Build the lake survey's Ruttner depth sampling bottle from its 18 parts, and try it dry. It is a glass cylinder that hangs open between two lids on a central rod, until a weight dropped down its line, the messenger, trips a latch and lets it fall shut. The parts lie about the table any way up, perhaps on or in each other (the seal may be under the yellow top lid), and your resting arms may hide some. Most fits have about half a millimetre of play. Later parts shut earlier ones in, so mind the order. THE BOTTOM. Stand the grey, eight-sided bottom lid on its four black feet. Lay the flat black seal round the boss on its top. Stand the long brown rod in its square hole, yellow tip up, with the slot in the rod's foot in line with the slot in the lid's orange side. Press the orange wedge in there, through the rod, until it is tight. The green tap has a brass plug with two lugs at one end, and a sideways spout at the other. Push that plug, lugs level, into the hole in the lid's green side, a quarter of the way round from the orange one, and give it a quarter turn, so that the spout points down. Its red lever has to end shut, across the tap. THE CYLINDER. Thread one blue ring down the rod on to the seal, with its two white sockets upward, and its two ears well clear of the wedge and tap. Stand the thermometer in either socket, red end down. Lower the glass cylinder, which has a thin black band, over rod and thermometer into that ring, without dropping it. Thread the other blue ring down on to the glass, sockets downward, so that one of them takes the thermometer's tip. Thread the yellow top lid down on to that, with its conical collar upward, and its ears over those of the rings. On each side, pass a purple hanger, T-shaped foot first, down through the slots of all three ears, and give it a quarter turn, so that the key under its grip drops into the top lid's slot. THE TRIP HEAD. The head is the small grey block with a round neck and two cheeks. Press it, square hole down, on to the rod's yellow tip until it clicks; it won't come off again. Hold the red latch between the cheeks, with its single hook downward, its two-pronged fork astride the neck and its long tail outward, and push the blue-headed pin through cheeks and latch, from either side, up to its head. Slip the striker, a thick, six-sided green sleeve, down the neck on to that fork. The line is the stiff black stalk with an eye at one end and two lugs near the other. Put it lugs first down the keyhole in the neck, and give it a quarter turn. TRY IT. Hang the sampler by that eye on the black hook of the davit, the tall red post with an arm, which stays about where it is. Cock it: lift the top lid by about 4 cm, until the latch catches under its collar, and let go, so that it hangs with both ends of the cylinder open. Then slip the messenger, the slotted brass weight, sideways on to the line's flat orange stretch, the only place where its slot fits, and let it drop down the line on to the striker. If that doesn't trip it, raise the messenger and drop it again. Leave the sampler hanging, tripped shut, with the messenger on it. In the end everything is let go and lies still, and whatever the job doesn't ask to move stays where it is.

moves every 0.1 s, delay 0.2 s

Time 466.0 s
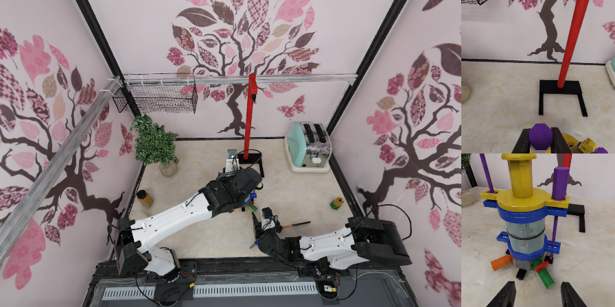C550 R525694327473526593596502528041 L498649352494540591600502505017

L500506500
L500506500
L500507501
L500507501
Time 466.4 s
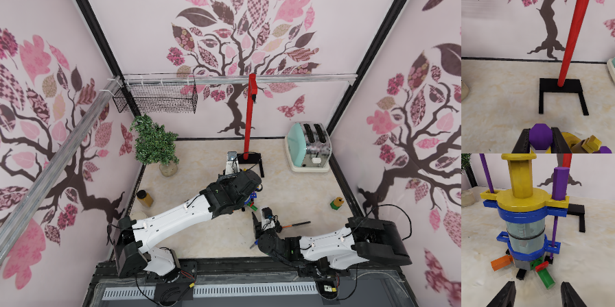C550 R525694327473526593596502528041 L498652352494540591600502505017

L499504501
hold
hold
hold
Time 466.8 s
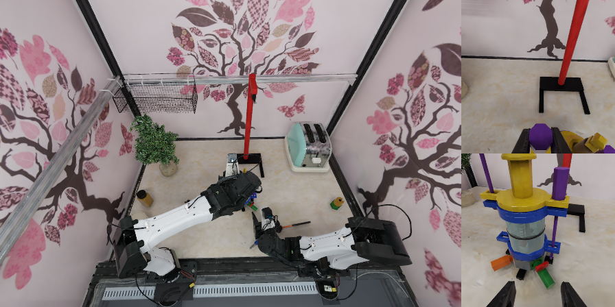C550 R525694327473526593596502528041 L498654352494541591600502505017

hold
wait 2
L500504500
L500508500
L500516500
